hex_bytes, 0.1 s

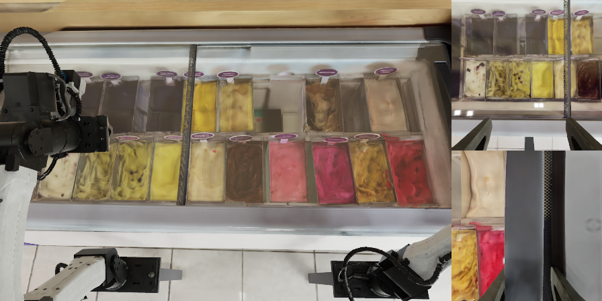R 597 862 355, -5 89 45, 100 7 -3, 45. L -309 619 278, 2 89 46, 100 -1 -2, 78. Camera 891, -5 94 35, 100 5 0

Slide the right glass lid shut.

8447DE7558077F380574B80080080080080080027F
